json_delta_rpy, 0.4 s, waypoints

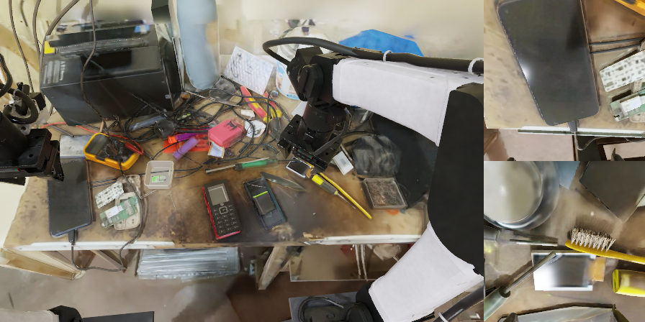R 305 -171 47, 1 0 -100, -63 -78 -1, 55. L 262 297 121, -1 -1 -100, 0 -100 1, 56. Camera 6 0 578, 50 -8 -86, -9 -100 4

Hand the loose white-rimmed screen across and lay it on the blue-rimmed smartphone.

{"right": {"position": {"x": -3.8, "y": -0.1, "z": -36.4}, "rotation": {"roll": -0.1, "pitch": 0.7, "yaw": -0.3}}, "left": {"position": {"x": -0.1, "y": 0.0, "z": 0.0}}}
